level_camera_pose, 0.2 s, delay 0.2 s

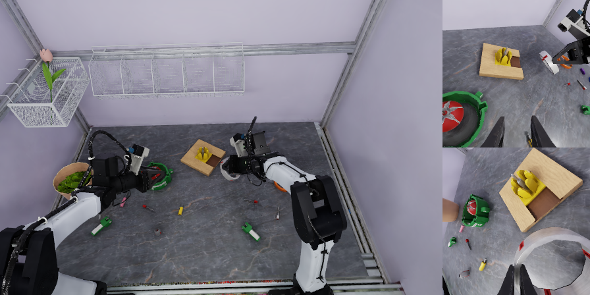R 11 784 540, -69 64 33, 73 61 33, 7. L -223 733 482, 68 45 58, 73 -35 -59, 29. Camera 888, 0 78 63, 100 1 0
R503696385431564533573561533007 L444683370568545558573465441029

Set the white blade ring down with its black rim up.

R488674376403510520511599503000 L464690377598503520520484403033
